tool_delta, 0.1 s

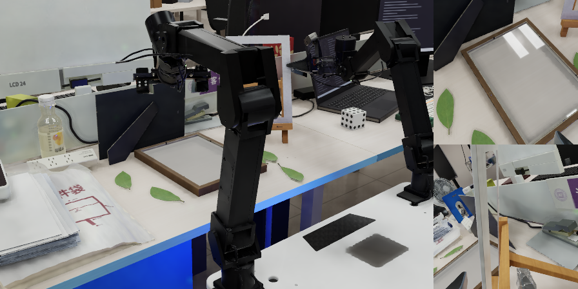R 225 412 1609, -100 2 -6, -5 42 90, 34. L -103 354 1171, -8 64 76, 99 0 10, 88. Camera 627, 0 39 92, 100 0 0

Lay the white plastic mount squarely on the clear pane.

R500499512501500500466 L500500500500500500500
